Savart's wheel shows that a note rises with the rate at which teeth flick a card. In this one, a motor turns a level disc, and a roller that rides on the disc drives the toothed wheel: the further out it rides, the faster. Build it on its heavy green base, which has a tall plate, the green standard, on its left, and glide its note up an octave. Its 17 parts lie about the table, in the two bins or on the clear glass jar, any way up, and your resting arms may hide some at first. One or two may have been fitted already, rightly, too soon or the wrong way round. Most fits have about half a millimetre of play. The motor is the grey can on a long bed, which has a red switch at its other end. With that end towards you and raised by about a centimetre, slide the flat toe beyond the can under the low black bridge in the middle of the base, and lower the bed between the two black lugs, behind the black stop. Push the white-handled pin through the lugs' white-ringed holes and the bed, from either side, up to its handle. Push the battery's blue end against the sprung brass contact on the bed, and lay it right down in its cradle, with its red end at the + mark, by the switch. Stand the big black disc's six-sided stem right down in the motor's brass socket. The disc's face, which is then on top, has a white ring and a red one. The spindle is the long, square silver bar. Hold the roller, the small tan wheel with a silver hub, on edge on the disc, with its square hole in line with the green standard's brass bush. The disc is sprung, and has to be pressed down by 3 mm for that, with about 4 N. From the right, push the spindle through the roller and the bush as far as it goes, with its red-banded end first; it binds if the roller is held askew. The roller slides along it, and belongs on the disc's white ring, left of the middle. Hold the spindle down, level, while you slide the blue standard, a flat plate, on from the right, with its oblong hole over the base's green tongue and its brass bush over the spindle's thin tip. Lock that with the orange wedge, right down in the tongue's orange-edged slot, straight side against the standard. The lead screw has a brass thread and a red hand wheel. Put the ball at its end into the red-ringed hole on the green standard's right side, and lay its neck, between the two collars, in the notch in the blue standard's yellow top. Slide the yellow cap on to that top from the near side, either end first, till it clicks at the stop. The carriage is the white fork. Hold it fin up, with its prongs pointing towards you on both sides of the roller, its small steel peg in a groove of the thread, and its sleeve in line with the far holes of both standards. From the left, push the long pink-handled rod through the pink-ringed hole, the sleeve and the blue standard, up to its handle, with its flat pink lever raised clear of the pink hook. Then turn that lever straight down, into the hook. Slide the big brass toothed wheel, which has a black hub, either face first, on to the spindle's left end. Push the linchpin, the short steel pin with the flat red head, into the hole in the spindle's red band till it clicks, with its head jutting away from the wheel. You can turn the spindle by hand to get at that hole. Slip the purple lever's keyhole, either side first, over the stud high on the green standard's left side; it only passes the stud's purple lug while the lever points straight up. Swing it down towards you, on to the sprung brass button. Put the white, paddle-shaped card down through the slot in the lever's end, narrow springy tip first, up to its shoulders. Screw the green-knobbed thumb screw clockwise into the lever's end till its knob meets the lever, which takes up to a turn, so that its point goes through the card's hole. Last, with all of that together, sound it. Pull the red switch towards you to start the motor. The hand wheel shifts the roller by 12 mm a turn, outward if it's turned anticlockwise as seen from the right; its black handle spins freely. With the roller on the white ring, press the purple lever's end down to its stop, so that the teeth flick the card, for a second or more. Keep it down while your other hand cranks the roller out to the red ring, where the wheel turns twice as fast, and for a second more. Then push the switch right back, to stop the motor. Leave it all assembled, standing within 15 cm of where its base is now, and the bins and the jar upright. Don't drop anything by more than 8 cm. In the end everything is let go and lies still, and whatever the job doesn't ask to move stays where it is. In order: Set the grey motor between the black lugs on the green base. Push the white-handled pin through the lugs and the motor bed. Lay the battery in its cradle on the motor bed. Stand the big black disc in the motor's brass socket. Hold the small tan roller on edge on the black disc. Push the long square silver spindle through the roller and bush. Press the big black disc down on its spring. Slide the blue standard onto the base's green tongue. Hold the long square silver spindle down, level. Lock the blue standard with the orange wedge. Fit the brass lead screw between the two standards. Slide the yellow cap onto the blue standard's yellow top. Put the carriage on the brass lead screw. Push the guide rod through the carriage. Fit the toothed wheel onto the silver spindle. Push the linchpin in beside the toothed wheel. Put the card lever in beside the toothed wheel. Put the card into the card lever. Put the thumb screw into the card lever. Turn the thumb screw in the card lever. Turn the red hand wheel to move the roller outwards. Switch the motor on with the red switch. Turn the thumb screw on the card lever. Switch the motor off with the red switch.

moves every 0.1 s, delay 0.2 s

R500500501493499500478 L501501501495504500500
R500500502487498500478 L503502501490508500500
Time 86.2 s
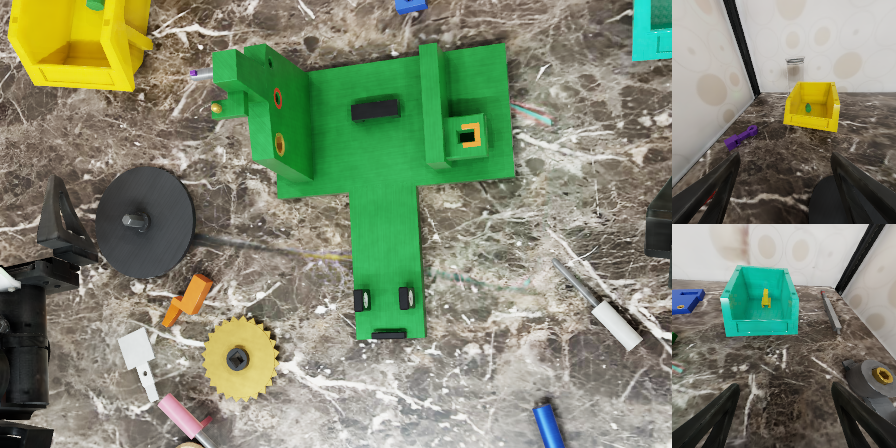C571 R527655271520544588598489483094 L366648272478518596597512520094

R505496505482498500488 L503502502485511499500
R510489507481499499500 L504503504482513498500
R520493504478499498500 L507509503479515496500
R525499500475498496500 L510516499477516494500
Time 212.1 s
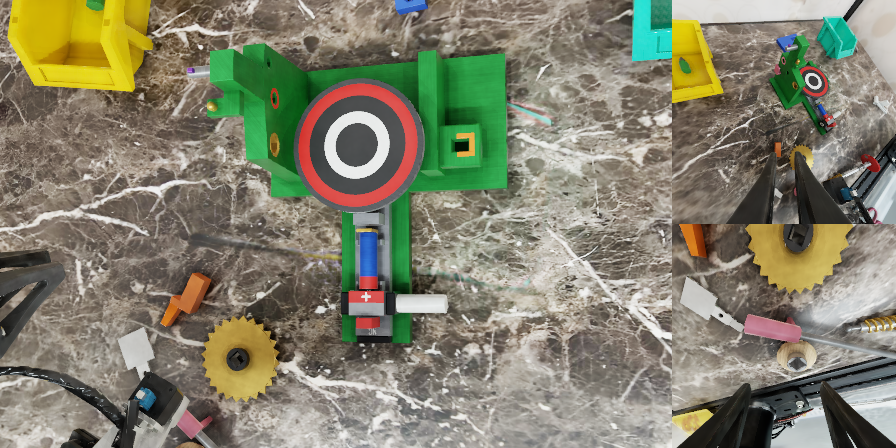C571 R402658206500600498589499454071 L398626254551572548583473452019

R503499501
hold
R499497501
R499497500
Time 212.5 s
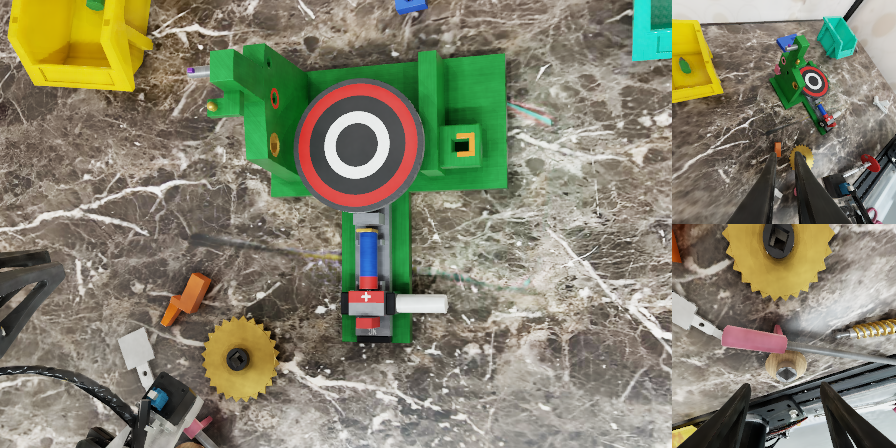C571 R404659206504600498589496454071 L398626254551572548583473452019

R499497501
R499497501
R498496501
R498495501
R498495500
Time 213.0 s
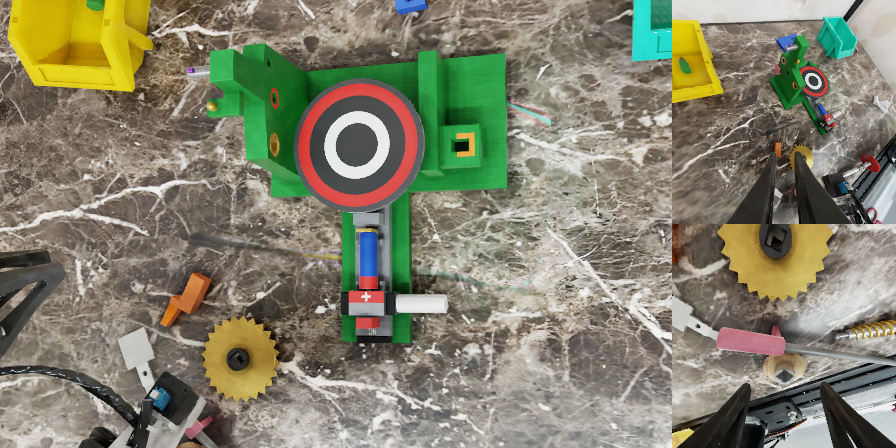C571 R404660206504600498589495454071 L398626254551572548583473452019

R498496501
R499496500
R500496500
R500496500
R499495500
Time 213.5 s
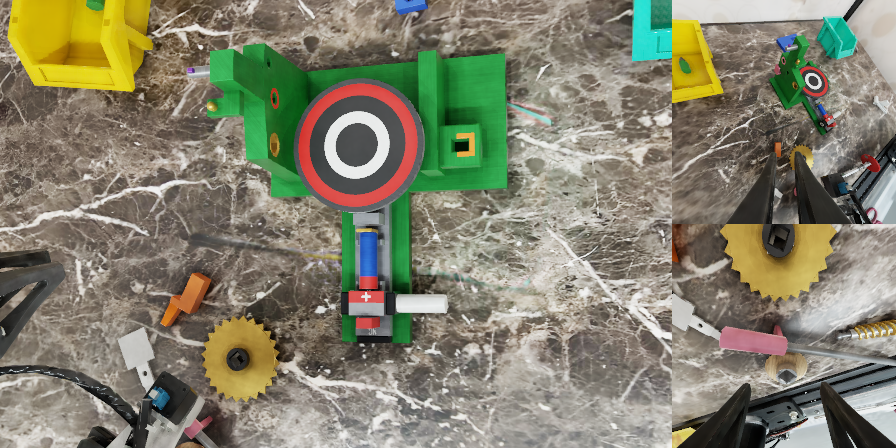C571 R404660206504600498589496454071 L398626254551572548583473452019

R499496500
R499497499
hold
hold
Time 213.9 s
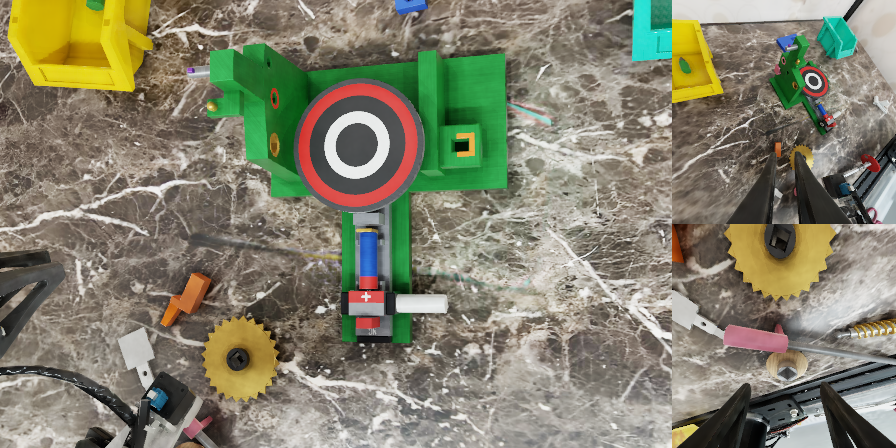C571 R404659206503600498589497454071 L398626254551572548583473452019

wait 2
R502506501500501500500
R503511502500502500500
R501515502
R494513503501501503500
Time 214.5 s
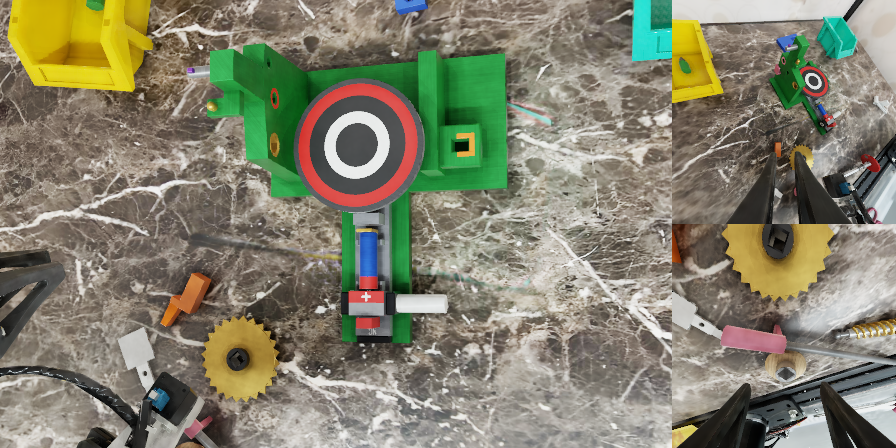C571 R406661206505600498589494454071 L398626254551572548583473452019

R492512502501501503500
R493508502501501503500
R495508502
R497508501
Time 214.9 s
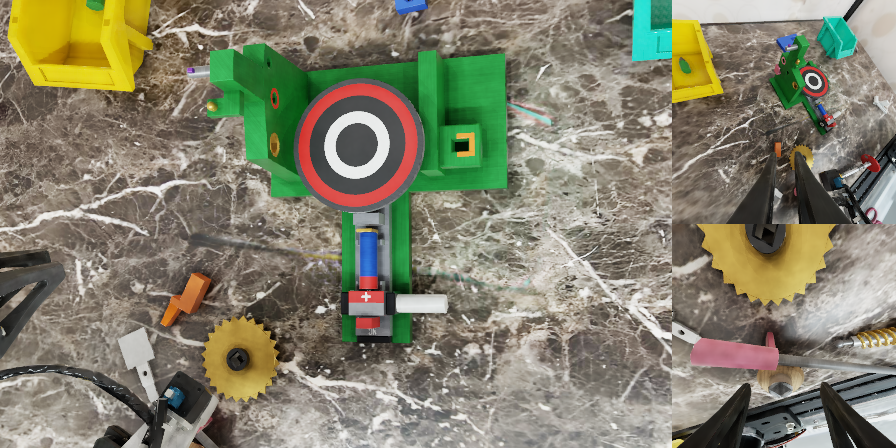C571 R405664206504600498589496454071 L398626254551572548583473452019

R497508501
R497508501
R496506502
R496504501
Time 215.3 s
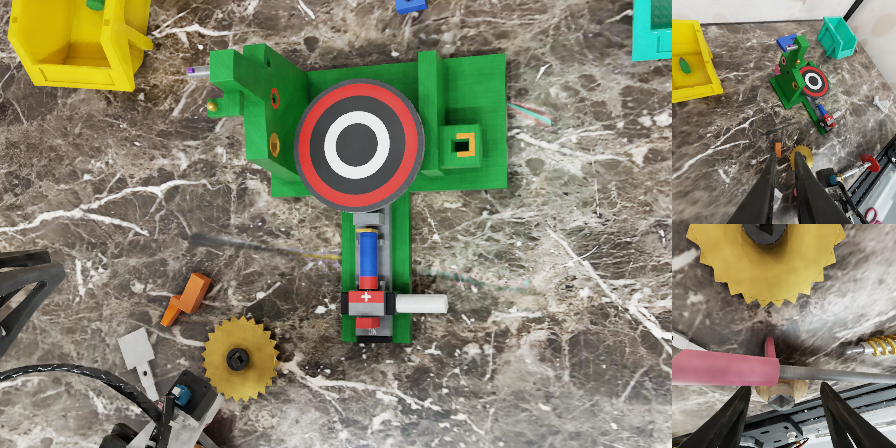C571 R405667206504600498589496454071 L398626254551572548583473452019

R497502501
R498502501
R500502501
hold
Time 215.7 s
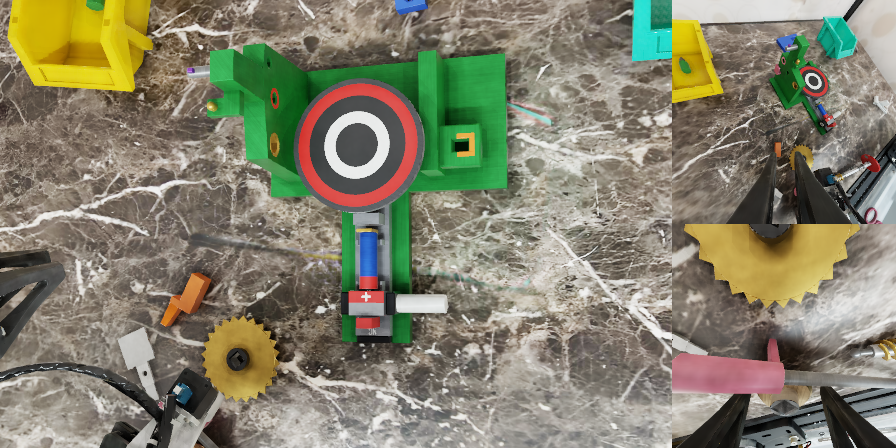C571 R405668206503600498589497454071 L398626254551572548583473452019

R500501501500501499460
R499500501501501500460
R499499501501501500460
R500501500500501499460
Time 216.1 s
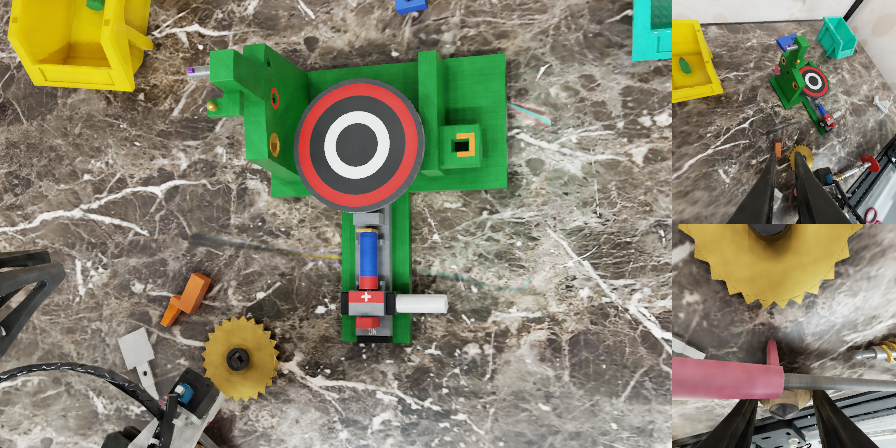C571 R405668206503600498589497454053 L398626254551572548583473452019

R500501501500501500460
R500501501500501500460
R501502500
R501502499
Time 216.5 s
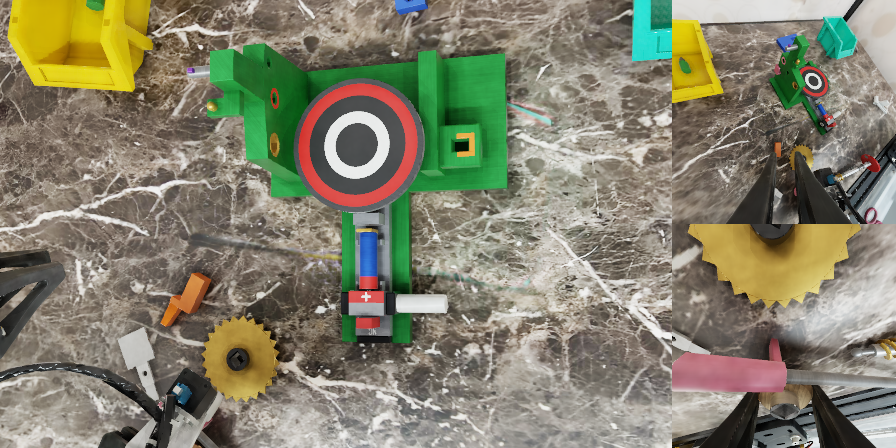C571 R404667206502600498588497453052 L398626254551572548583473452019

R501502500
R501502500
R501502500
R501502499
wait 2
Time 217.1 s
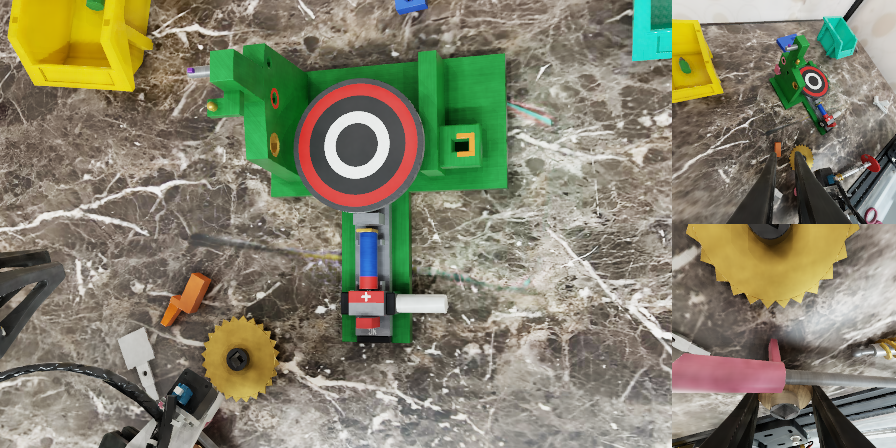C571 R405668206502600498588497453052 L398626254551572548583473452019

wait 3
R500488500
R500477500
R500466499
R502463497
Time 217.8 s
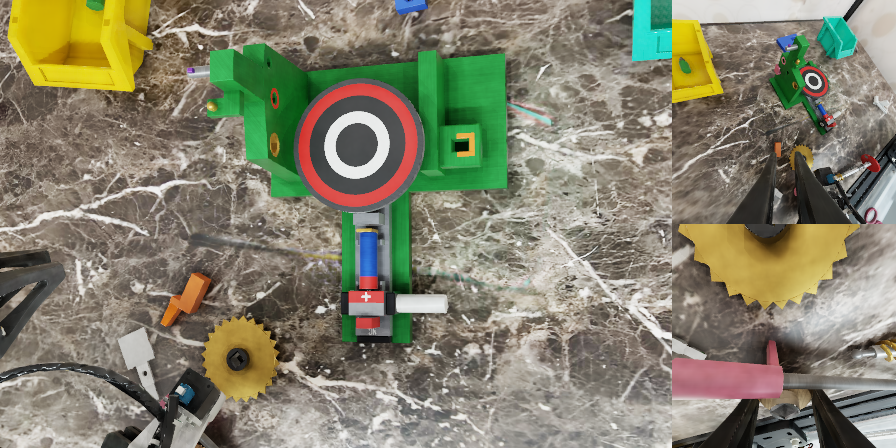C571 R405667206502600498588497453052 L398626254551572548583473452019

R515469498499501496490
R528479499498502493490
R533486500497502492490
R531474508497504498490
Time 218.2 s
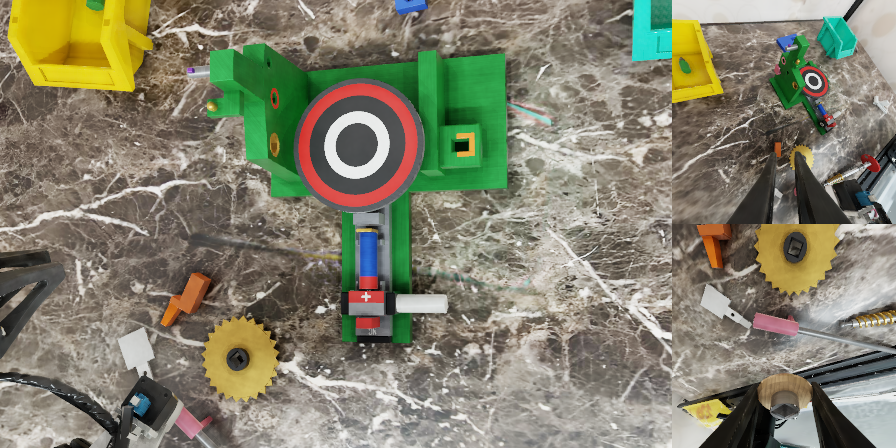C571 R403652206496600500588504452052 L398626254551572548583473452019

R525460518497505506490
R521460522497506509490
R517468527497506512490 L501500500501495500519
R513477529497505513490 L503500500503490501519
